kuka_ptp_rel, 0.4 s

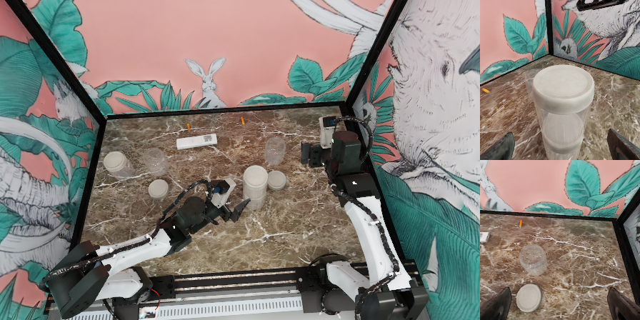R joints 4 64 65 -32 0 0, 357 -280 298, 85 6 -52, 7 -100 0, 90. L joints -56 78 32 34 -1 -1, 254 -25 200, 60 -77 -20, -79 -62 1, 90. Camera -82 -28 992, 49 -1 -87, -6 -100 -2

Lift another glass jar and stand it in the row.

R: PTP_REL {A1 0.00, A2 0.00, A3 0.00, A4 -0.05, A5 -0.05, A6 -0.04}
R: GRIP(90.6)
L: PTP_REL {A1 -0.01, A2 -0.04, A3 0.13, A4 -0.27, A5 -0.03, A6 0.02}
L: GRIP(90.6)
